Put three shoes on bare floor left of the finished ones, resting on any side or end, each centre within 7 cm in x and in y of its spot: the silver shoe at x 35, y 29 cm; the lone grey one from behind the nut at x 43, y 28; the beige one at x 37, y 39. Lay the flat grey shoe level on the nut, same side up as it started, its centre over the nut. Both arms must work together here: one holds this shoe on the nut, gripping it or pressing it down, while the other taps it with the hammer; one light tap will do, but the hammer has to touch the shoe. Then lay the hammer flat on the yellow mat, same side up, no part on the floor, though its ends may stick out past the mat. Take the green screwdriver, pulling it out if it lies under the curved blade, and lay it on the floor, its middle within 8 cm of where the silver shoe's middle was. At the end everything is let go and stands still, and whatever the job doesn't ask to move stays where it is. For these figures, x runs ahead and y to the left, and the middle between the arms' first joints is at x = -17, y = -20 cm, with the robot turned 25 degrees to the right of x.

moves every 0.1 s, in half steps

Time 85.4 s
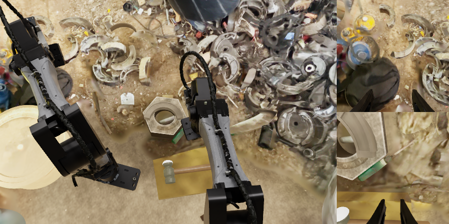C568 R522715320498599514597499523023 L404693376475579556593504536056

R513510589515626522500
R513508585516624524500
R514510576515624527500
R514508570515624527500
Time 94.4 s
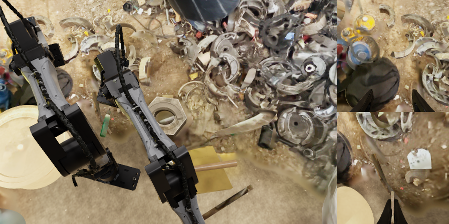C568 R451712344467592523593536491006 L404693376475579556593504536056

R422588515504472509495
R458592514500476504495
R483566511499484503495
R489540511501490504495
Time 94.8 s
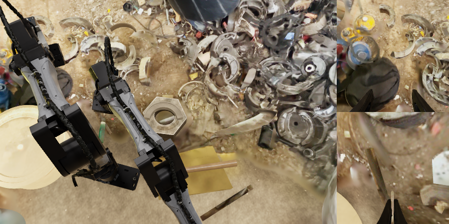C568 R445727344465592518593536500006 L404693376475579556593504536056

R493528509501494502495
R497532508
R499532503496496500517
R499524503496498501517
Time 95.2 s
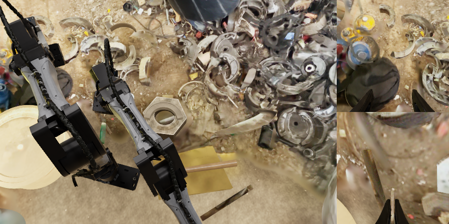C568 R444730345465592517593535501014 L404693376475579556593504536056

R499514503498498501514
R500504504
R500502504
R498502505
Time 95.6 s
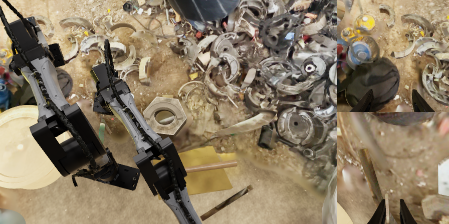C568 R445731345465592517593535501022 L404693376475579556593504536056

R498502505
R499502503
hold
hold
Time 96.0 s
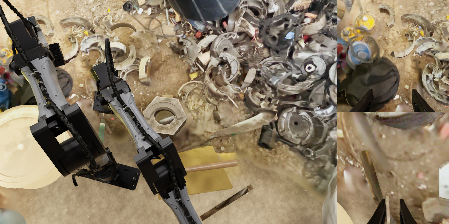C568 R444731345464592517593536502022 L404693376475579556593504536056

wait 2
R498498507515506494500
R496492517530510488500
R495490504535512484500
R494490496533514481500
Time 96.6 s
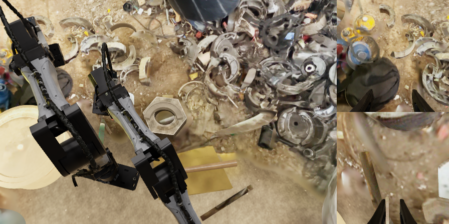C568 R444732345468591526595532503022 L404693376475579556593504536056

R496490495525512486478
R497490497514508492478
R497488499510506498493
R504488500507506497494
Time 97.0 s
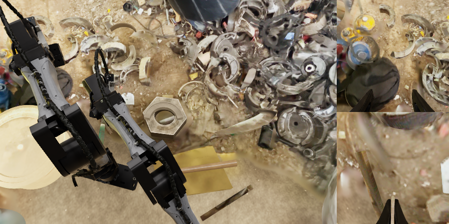C568 R443733345471591531596529503007 L404693376475579556593504536056

R504488500507506497494
R504488500507506497494
R508474493502498493494
R509462486498492490494
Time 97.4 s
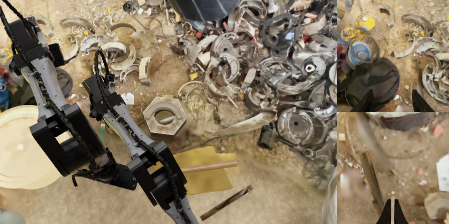C568 R444732344474591533596527502007 L404693376475579556593504536056

R515458479494470485494
R517450476492450484494
R518458476492436486494
R521480471490428485494
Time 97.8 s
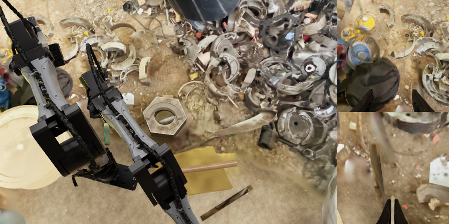C568 R446726342476593528596518522007 L404693376475579556593504536056

R523514470487424484494
R517528476488422485494
R505540485491434493494
R501550487492446497494
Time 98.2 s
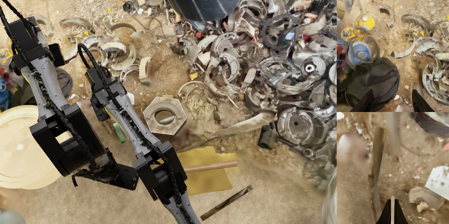C568 R450728341477596518585511551007 L404693376475579556593504536056

R499544487491464499494
R496538491490478502494
R495528493491486504514
R495518493491492504510
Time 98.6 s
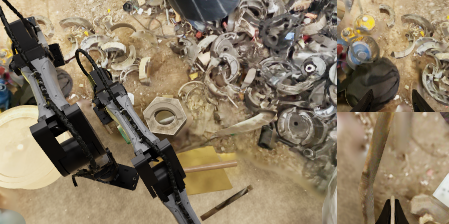C568 R450733340478596515580509560012 L404693376475579556593504536056

R494506496493494505508
R498510494493496505500
R498512494491498505500
R498512494491498505500
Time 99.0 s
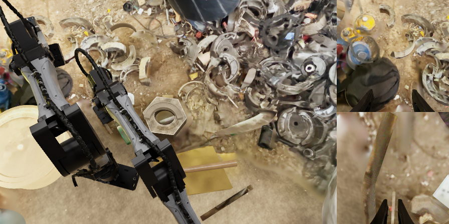C568 R450733340477596514579510561017 L404693376475579556593504536056

R498512494493498503500
R499508496494498502500
R499508496
R499506496
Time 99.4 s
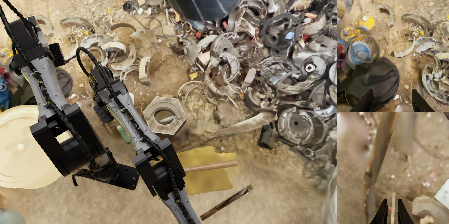C568 R450733340475596512578512561017 L404693376475579556593504536056

R499506496
R500508496
R499506496
R499506496
R499506496
R501506497
R501506497
R501506497
R501506497
R501506497
R501506497
R501506497
R502506499
R502506499
R501506497
R511482489495500498500
R521458481492500497500
R529414487495500498500
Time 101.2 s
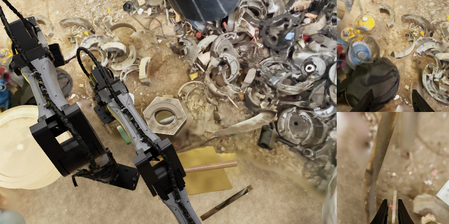C568 R451733338476597508578514561017 L404693376475579556593504536056

R535372495500502500500
R534348521516502507540
R538348531524502512540
R530388516518502508521
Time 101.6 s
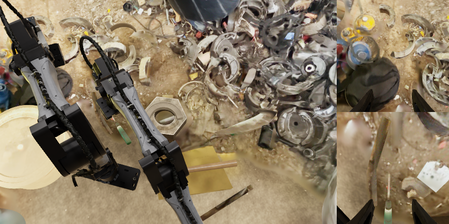C568 R456722340476597509579514560055 L404693376475579556593504536056

R517400511518500508500
R503406507518500508500
R498412507518498508500
R498414507518500508500
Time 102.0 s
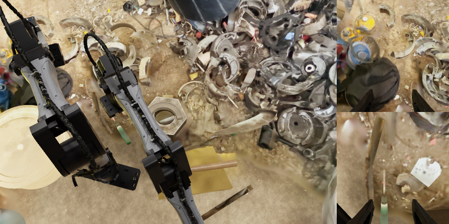C568 R458720341476596509579514560056 L404693376475579556593504536056

R498414507518500508500
R497418508516500509500
R497434510514500508500
R497462508510500503500
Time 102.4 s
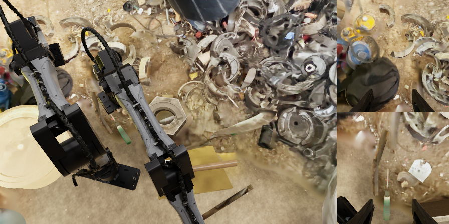C568 R457711341472595515578513561056 L404693376475579556593504536056

R500484504
hold
hold
hold
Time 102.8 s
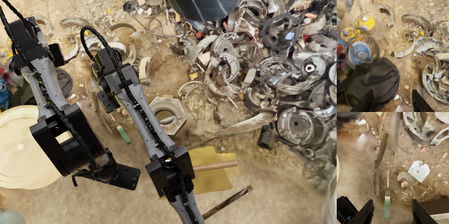C568 R457710341472595516578513561056 L404693376475579556593504536056

hold
hold
R500504500
R500504500
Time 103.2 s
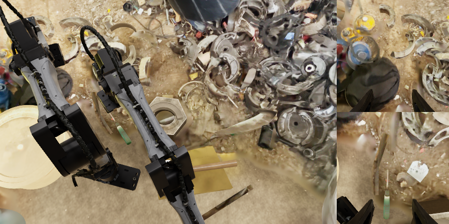C568 R458709342472595517579512561056 L404693376475579556593504536056

R497504499
R497504499
R497504499
R497504499
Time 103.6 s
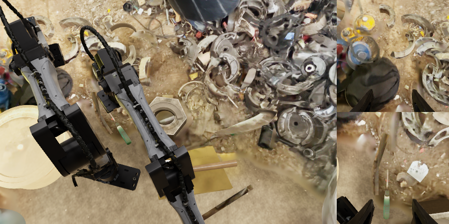C568 R457709342473595517579512561056 L404693376475579556593504536056

R498504501
R500504500
R500504500
R500504500
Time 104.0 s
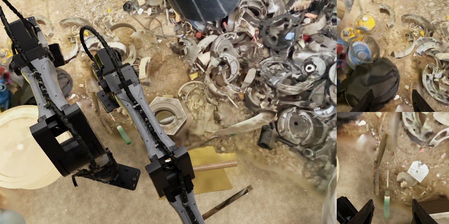C568 R457709342472595517579512561056 L405693376475579556593504536056

R500504500
R500504500
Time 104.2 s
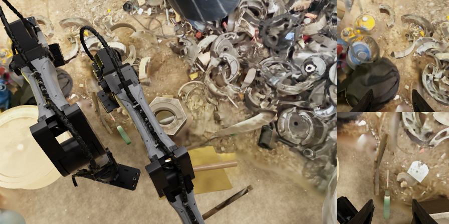C568 R457709342472595517579512561056 L405693376475579556593504536056

done
